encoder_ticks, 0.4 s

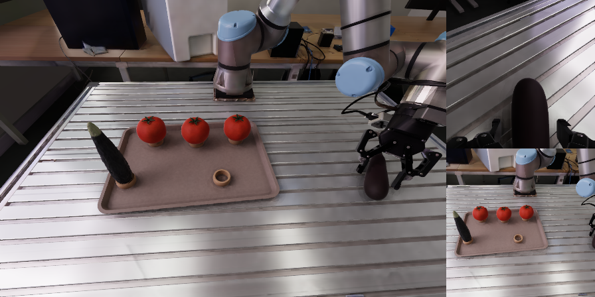R joints 125 -62 122 -162 -123 250, 448 304 -1, 45 -34 -83, -61 -79 0, 71. Camera 690 -90 369, -69 6 -72, 6 100 3
3473,1340,3433,202,648,4889,71

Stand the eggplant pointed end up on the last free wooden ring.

3471,1340,3435,201,653,4880,30
